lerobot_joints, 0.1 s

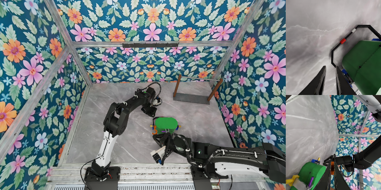R joints 72 59 26 11 16 -79, 151 5 183, 53 76 -38, 29 26 92, 8. L joints -33 130 106 -57 20 8, 364 -2 53, -7 -36 -93, -68 -67 31, 23. Camera -114 71 888, 63 0 -78, -2 -100 -1
{"right_j1.pos": 71.7, "right_j2.pos": 58.7, "right_j3.pos": 26.5, "right_j4.pos": 10.6, "right_j5.pos": 15.7, "right_j6.pos": -79.4, "right_grip.pos": 8, "left_j1.pos": -32.9, "left_j2.pos": 129.8, "left_j3.pos": 105.6, "left_j4.pos": -56.6, "left_j5.pos": 19.7, "left_j6.pos": 8.4, "left_grip.pos": 25}

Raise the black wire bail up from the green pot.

{"right_j1.pos": 71.7, "right_j2.pos": 58.7, "right_j3.pos": 26.5, "right_j4.pos": 10.6, "right_j5.pos": 15.7, "right_j6.pos": -79.4, "right_grip.pos": 0, "left_j1.pos": -33.9, "left_j2.pos": 131.1, "left_j3.pos": 103.6, "left_j4.pos": -53.1, "left_j5.pos": 19.5, "left_j6.pos": 7.3, "left_grip.pos": 26}
